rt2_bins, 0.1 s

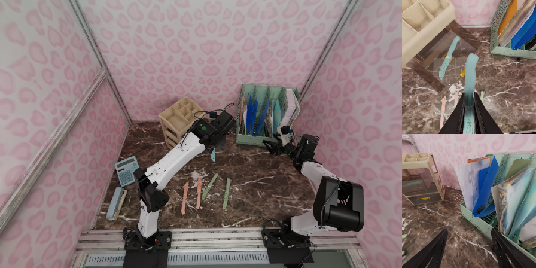R 416 -299 192, 81 53 -27, 54 -84 -2, 75. L 345 9 282, 58 -8 -81, -8 -100 4, 17. Camera -119 63 884, 64 0 -77, -1 -100 -1

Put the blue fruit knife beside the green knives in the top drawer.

0 128 128 128 128 128 128 54 138 133 129 128 127 125 255
